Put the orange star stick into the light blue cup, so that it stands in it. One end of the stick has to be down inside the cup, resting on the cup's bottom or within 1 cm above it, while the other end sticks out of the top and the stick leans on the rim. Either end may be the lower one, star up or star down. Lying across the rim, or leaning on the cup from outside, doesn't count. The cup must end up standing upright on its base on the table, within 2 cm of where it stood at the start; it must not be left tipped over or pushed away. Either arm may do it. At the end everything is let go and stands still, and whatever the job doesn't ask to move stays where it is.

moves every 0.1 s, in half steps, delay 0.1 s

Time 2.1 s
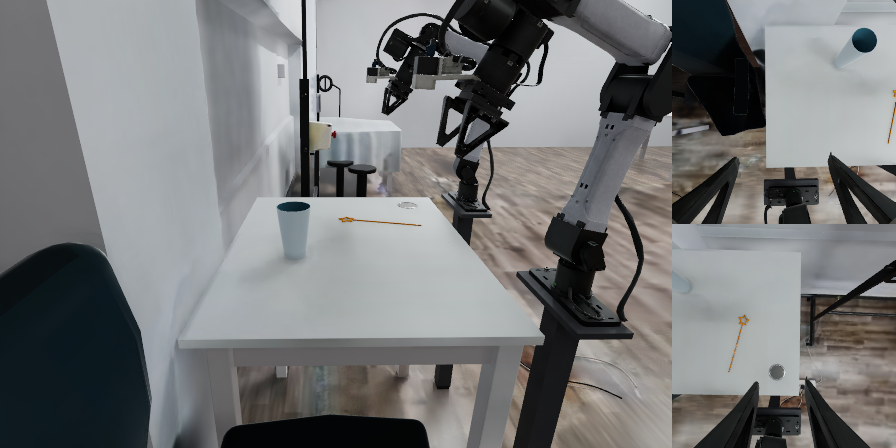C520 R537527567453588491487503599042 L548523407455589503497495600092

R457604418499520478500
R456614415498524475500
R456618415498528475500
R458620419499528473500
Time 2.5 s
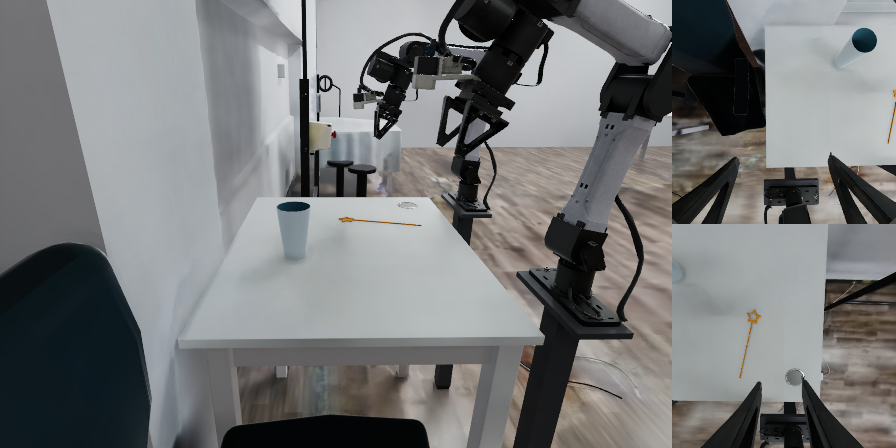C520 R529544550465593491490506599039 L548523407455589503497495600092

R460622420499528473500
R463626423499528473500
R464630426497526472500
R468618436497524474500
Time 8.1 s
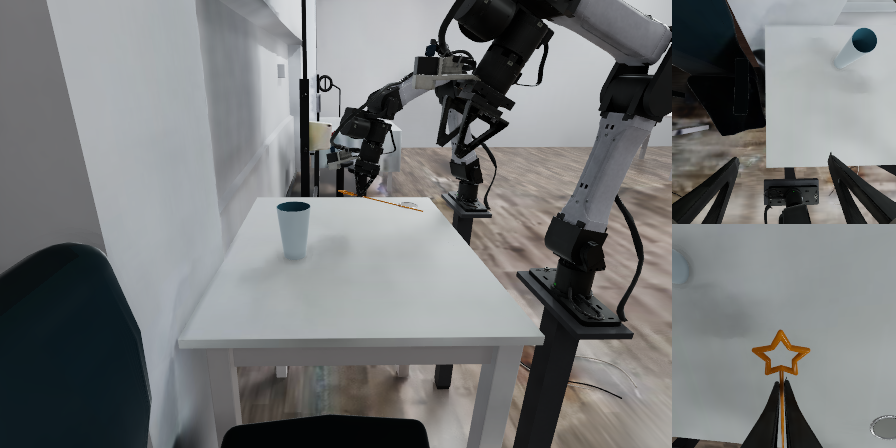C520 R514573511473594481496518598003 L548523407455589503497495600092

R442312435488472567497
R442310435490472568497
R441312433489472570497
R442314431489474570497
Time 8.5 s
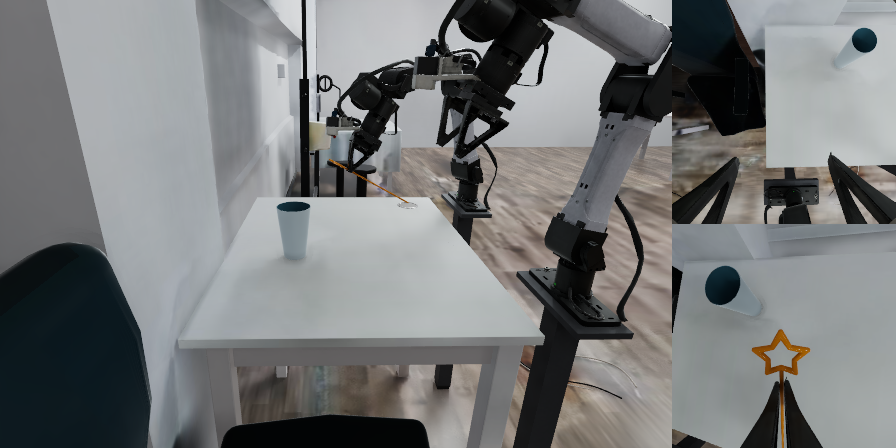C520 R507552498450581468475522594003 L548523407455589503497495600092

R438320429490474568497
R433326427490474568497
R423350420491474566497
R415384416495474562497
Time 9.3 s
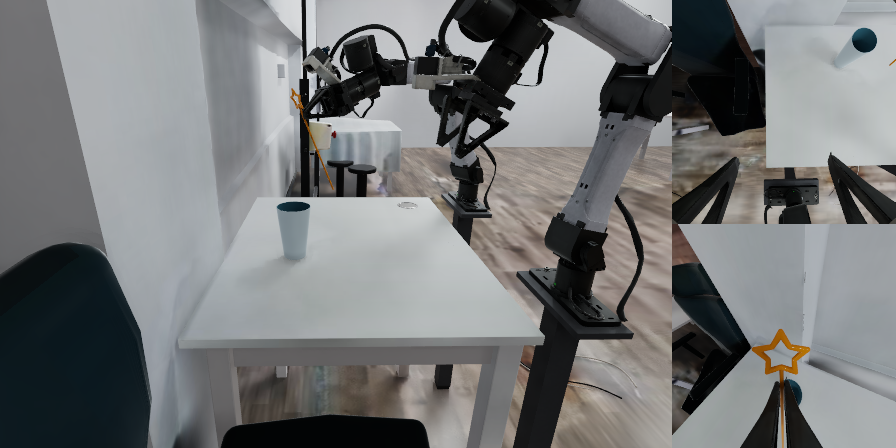C520 R482517468425530441440508580003 L548523407455589503497495600092

R443476447499482535497
R460484462498486528497
R478480485499492522497
R487470499499496517497
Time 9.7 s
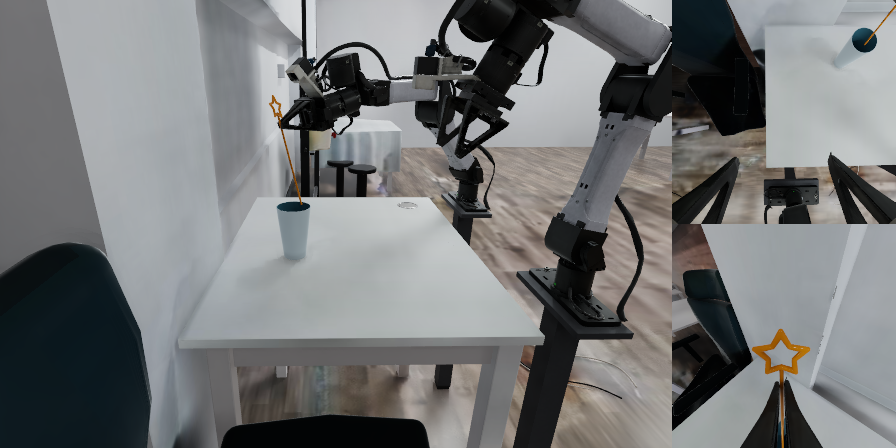C520 R474521457428520433432500573003 L548523407455589503497495600092

R494460508498498514497
R495464511498500510497
R495468511498500508497
R494470513498502508497
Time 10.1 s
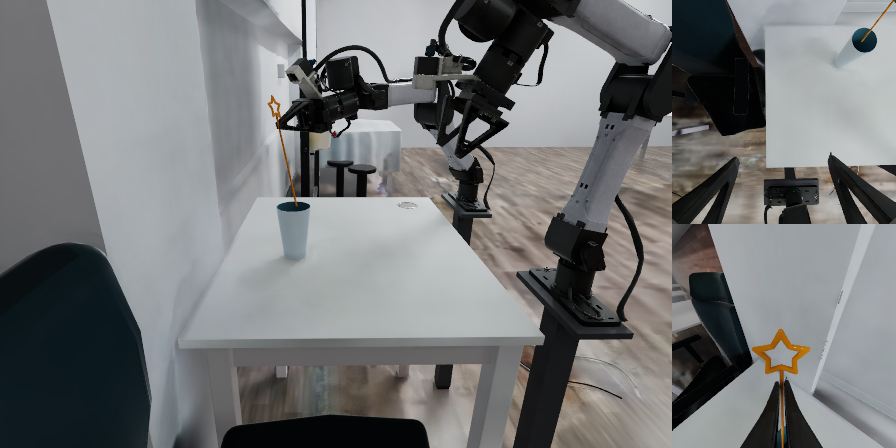C520 R473521456429517432431499572003 L548523407455589503497495600092

R494470513498502508497
R494472513498502508497
R494474513498502508497
R495476511499502506497
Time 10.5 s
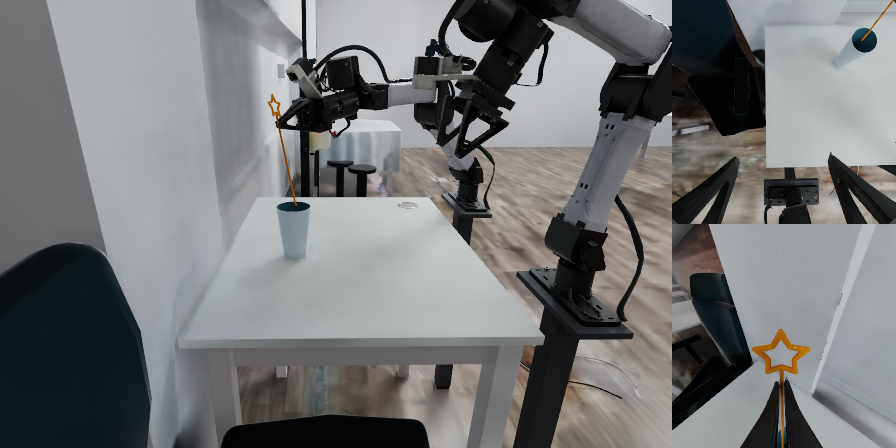C520 R473520456429516432431498572003 L548523407455589503497495600092

R498480510
R499480506
R503480504
R504480502
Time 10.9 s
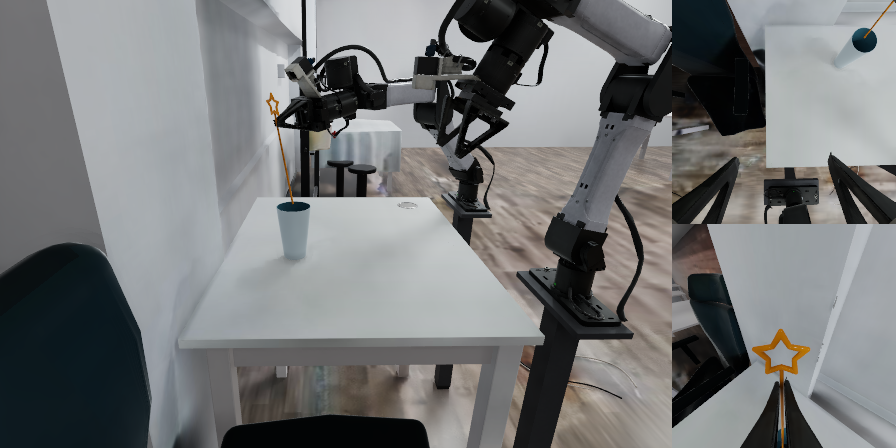C520 R472520457428516432431497572003 L548523407455589503497495600092

R504482502
R502484501
R502488501
R502490501
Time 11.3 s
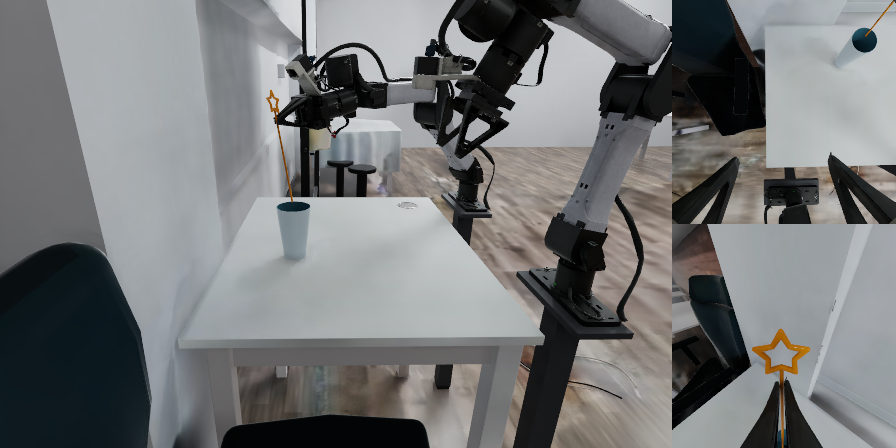C520 R472518457428515432431496572003 L548523407455589503497495600092

hold
R502496501
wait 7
R502510505
R501524507
R501556512
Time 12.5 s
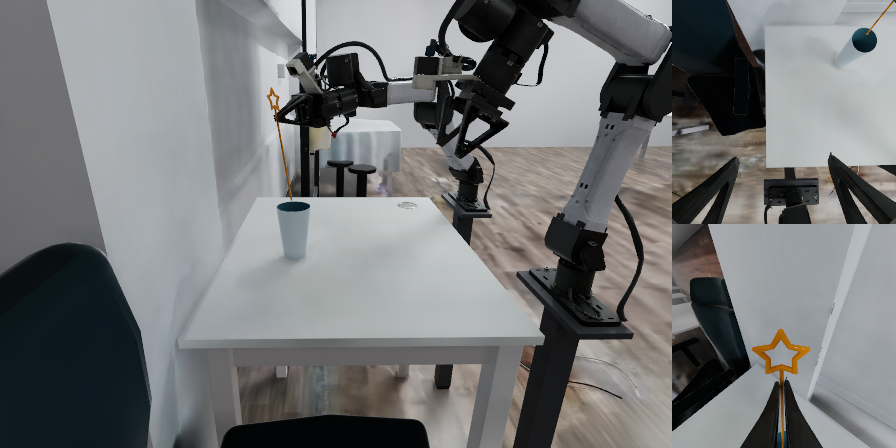C520 R473517458428513432431496572003 L548523407455589503497495600092

R500588515
R499612513506500492497
R500618509506500492497
R504612506505498494497
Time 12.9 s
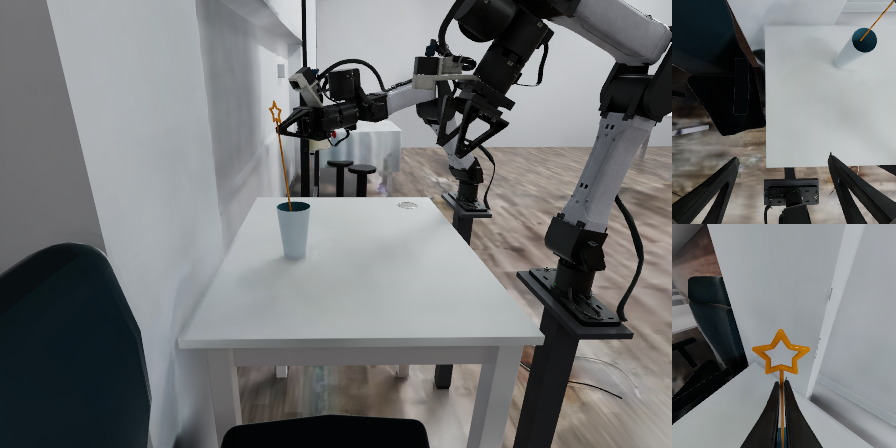C520 R473526460427511432432496573003 L548523407455589503497495600092

R506606505505498494497
R506598505505498494497
R506596505504500495497
R505590504505500494497
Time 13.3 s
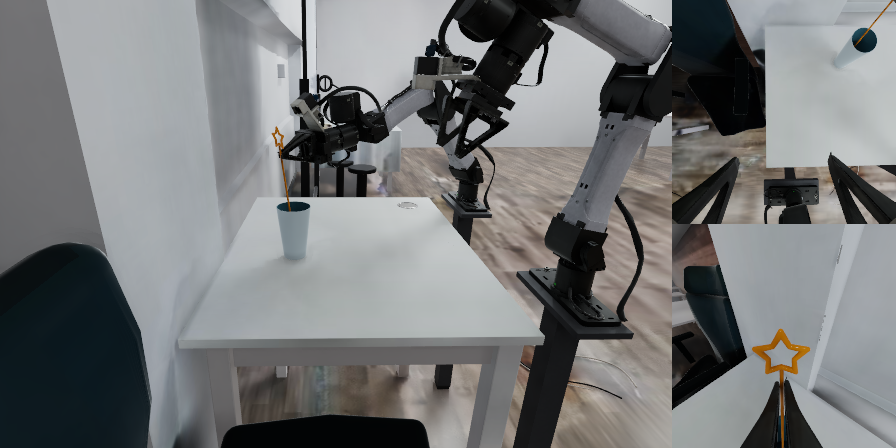C520 R474537460427511432431496573003 L548523407455589503497495600092

R503592504506500492497
R501584503506500492497
R501584503507500490497
R499580502507500490497
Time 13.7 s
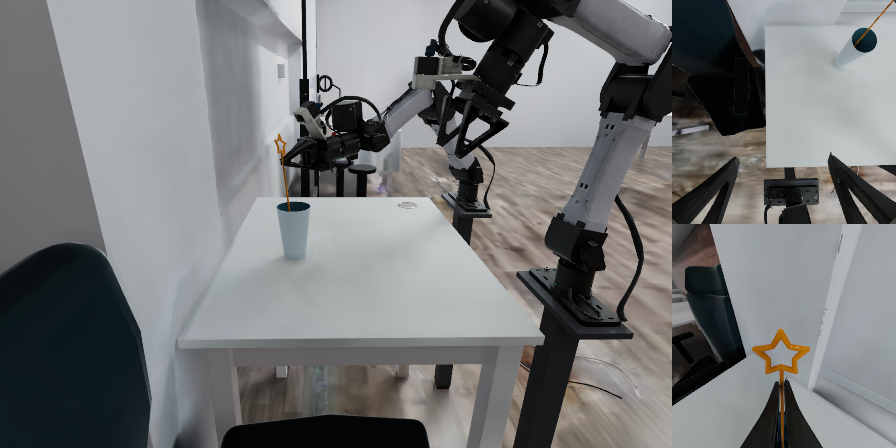C520 R474541461427509432431496573003 L548523407455589503497495600092

R499576502507500490497
R497572501507500490497
R498574499508500488497
R497574501508500488497
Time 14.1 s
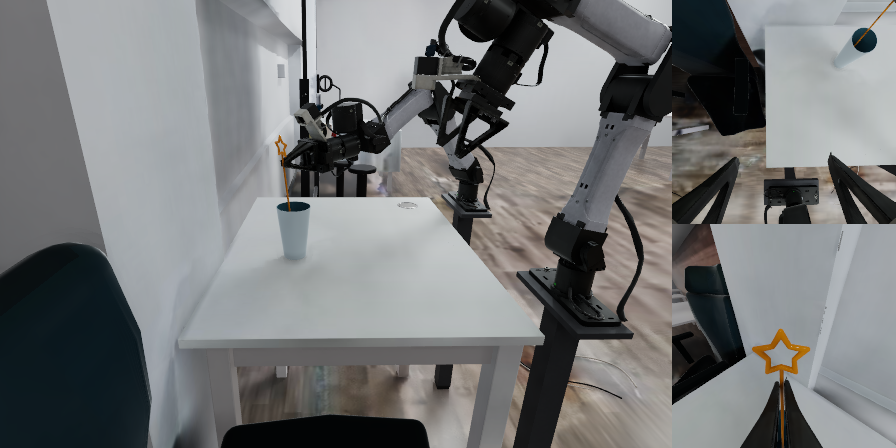C520 R475541461427509432431496573003 L548523407455589503497495600092

R497574501507500490497
R498570499507500490497
R498556499506500492497
R498530499
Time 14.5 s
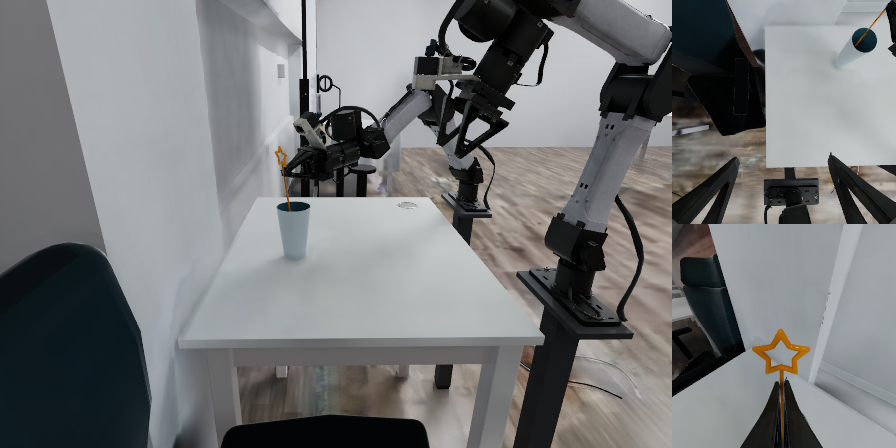C520 R474548461428513432431496573003 L548523407455589503497495600092

R500506500
hold
hold
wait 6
R500498500500500500539
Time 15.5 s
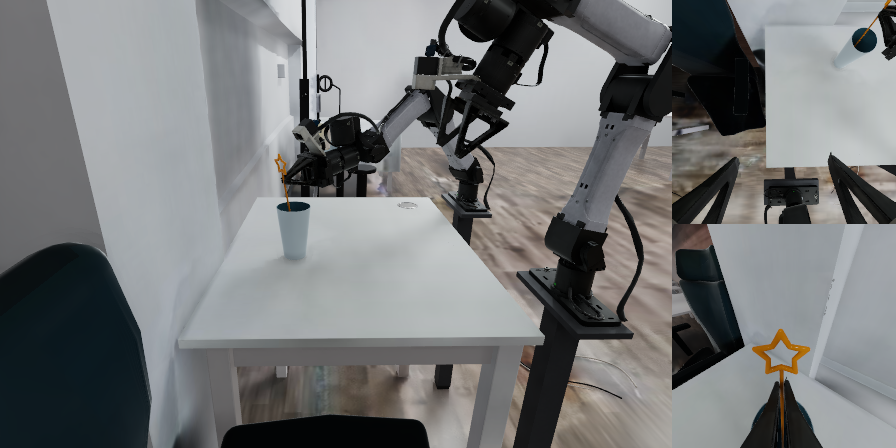C520 R474551461428515432431496573003 L548523407455589503497495600092

R500498500500500500539
R500496500500500500522
hold
hold
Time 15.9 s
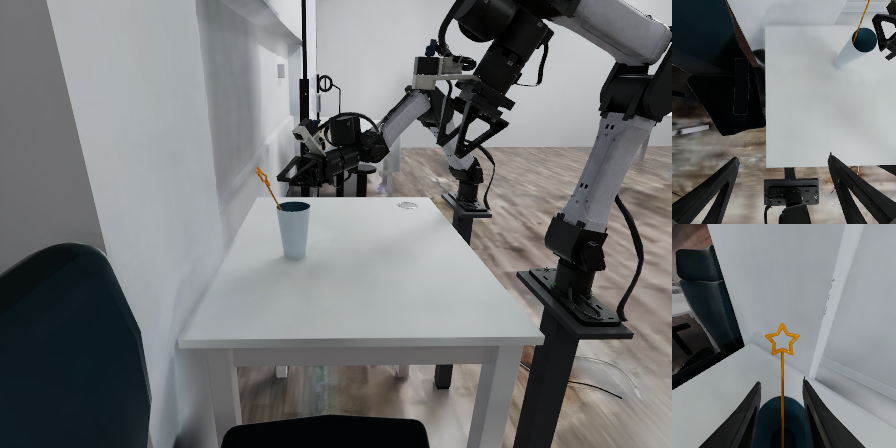C520 R474551461428515432431496573041 L548523407455589503497495600092

hold
R513490510
R524484520
R546458539
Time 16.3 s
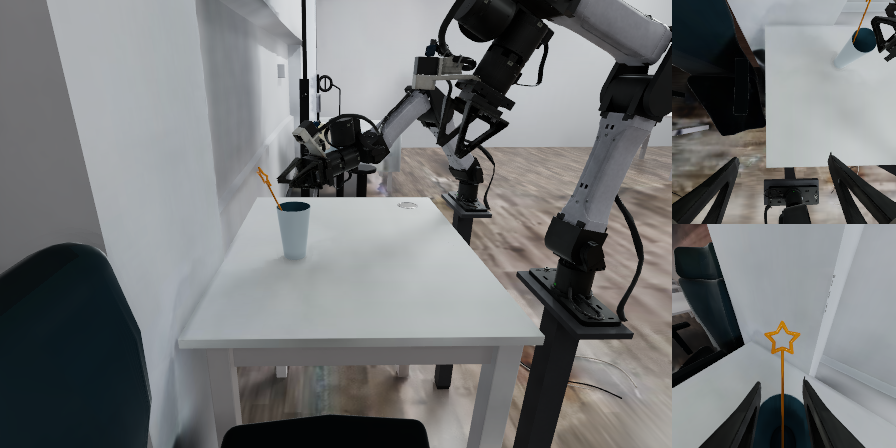C520 R475554461428517433431497573041 L548523407455589503497495600092

R560406550494500508500
R558370547491500514500
R550368539489498515500
R538404527493498510500
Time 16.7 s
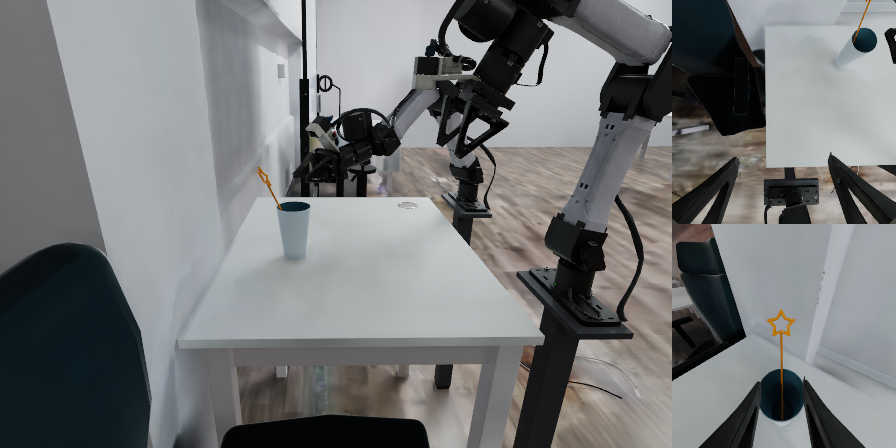C520 R483548469428518433431497573041 L548523407455589503497495600092

R528442520
R517468510
R512472508
R508470506
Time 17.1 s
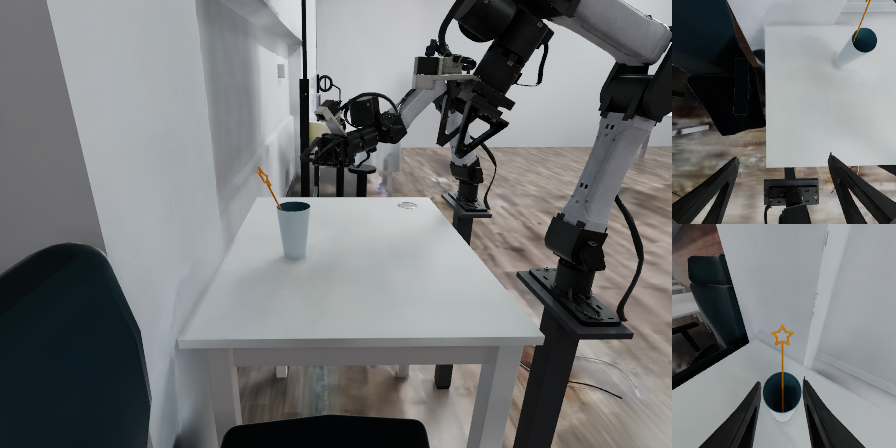C520 R487542471428517432431497572041 L548523407455589503497495600092

R508468506
R509466504
R509466504
R507468503
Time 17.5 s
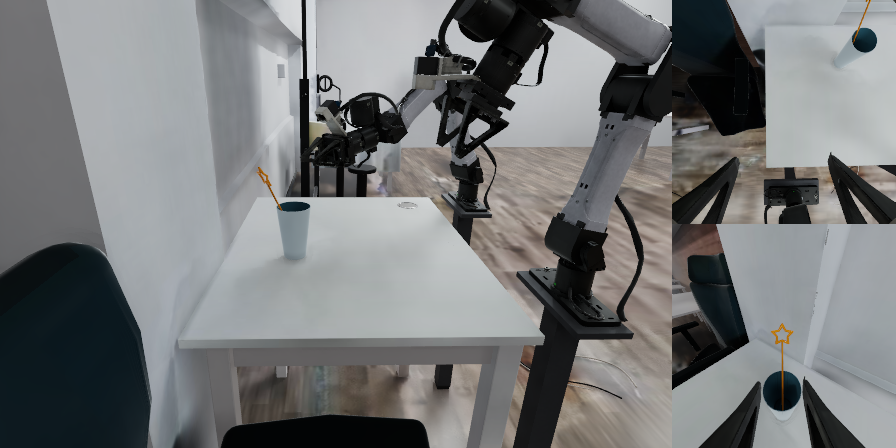C520 R487541472428516432431497572041 L548523407455589503497495600092

R504480502
R502494501
hold
R500504500
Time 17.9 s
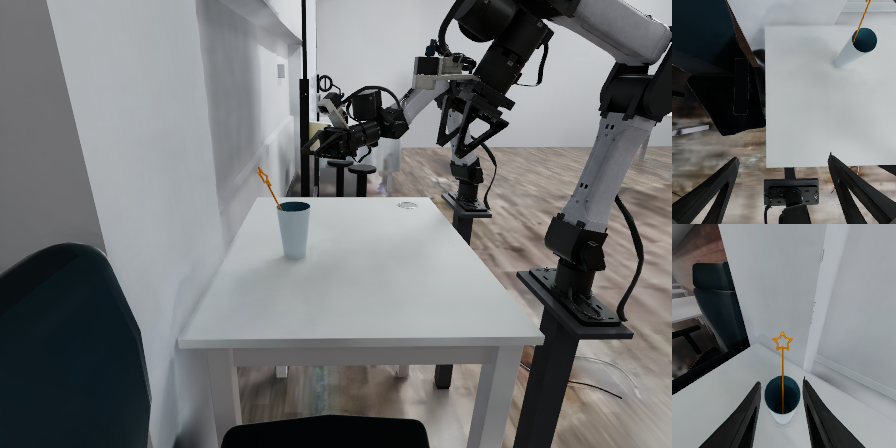C520 R488537472428514432431496572041 L548523407455589503497495600092

hold
hold
hold
hold
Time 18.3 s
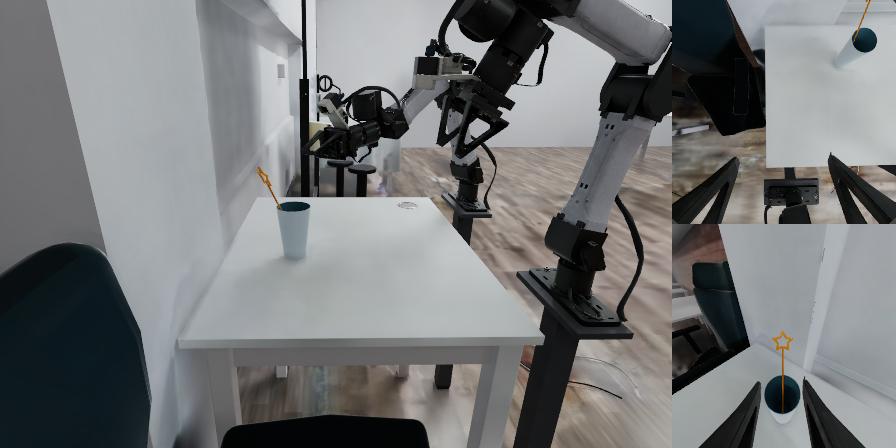C520 R488538472428514432431496572041 L548523407455589503497495600092

hold
hold
hold
hold
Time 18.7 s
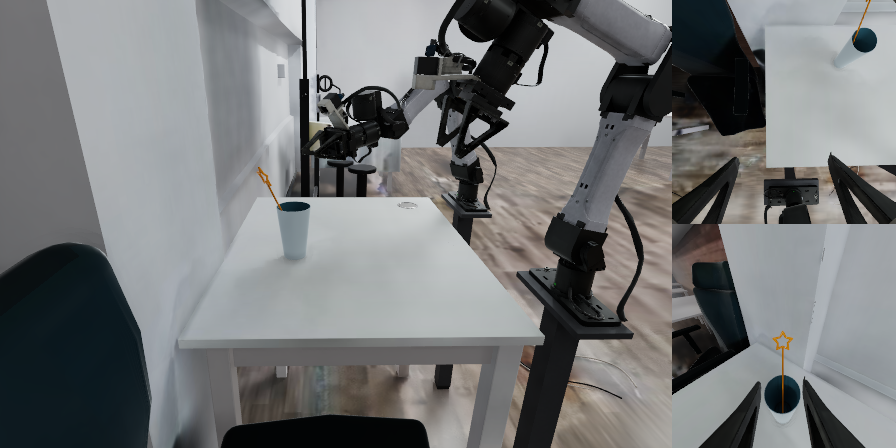C520 R488538472428514432431496572041 L548523407455589503497495600092

hold
hold
hold
hold
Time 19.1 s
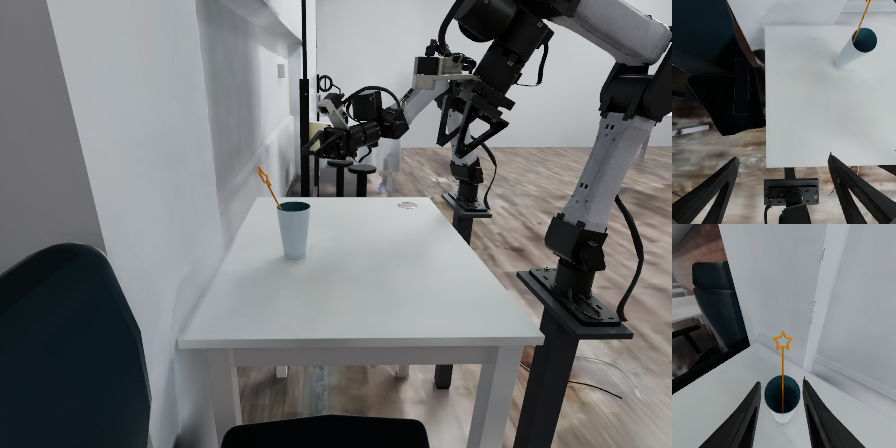C520 R488538472428514432431496572041 L548523407455589503497495600092

done
